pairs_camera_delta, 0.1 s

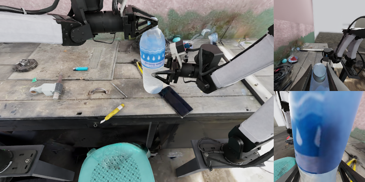R 76 -95 499, -98 -12 14, 18 -75 64, 78. L 46 -216 375, 99 -8 8, 11 76 -63, 33. Camera 483, 1 -64 -77

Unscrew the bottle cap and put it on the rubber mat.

R: position x=+1 y=-1 z=-2 rotation rx=+0.3 ry=-0.2 rz=+0.2 grip=-10 | L: position x=+1 y=-2 z=-1 rotation rx=+0.1 ry=-8.4 rz=-10.8 grip=-11
